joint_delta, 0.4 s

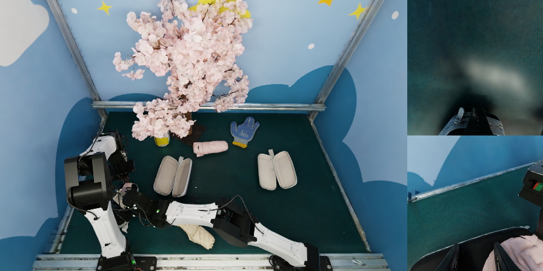R joints 78 154 123 6 8 3, 222 377 53, 39 81 -43, 91 -42 1, 43. L joints 13 113 78 -62 3 -4, 324 363 30, -10 -9 -99, 30 -95 5, 0. Camera -122 67 891, 63 -3 -78, -1 -100 3

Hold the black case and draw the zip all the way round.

R500511493473499503501 L500501499500493496500
